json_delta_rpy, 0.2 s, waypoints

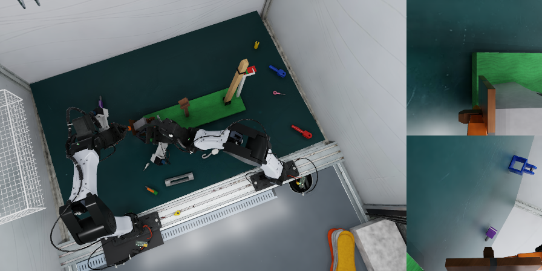R 333 143 65, 43 76 -48, 2 53 85, 91. L 374 212 107, 35 -55 -75, -1 -81 59, 13. Camera 9 12 1093, 23 -8 -97, -34 -94 0

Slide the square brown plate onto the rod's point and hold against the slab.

{"right": {"position": {"x": -3.6, "y": -11.3, "z": 27.5}, "rotation": {"roll": 1.2, "pitch": -1.4, "yaw": 0.0}, "grip": 0.99}, "left": {"position": {"x": -3.3, "y": -1.2, "z": -3.3}, "rotation": {"roll": 0.1, "pitch": 1.0, "yaw": -0.1}, "grip": 0.00}}
